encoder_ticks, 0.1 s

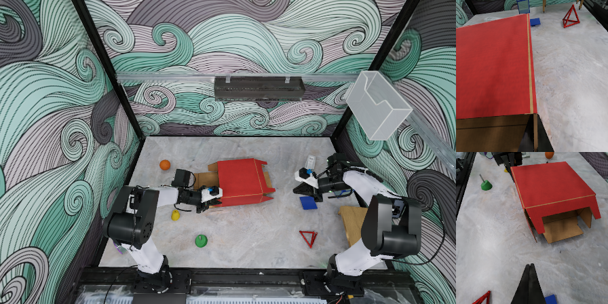R joints -7 93 63 -57 -51 -86, 301 -205 150, 14 77 -62, 99 -17 0, 0. L joints -10 97 41 -7 54 66, 287 114 71, 12 -85 -52, -99 -7 -10, 3. Camera -122 68 884, 65 1 -76, 1 -100 0
1973,3110,2768,1398,1466,1073,0,1931,3156,2516,1965,2658,2798,3

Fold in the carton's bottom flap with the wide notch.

1980,3114,2756,1389,1425,1042,0,1956,3264,2670,1644,2703,3042,0
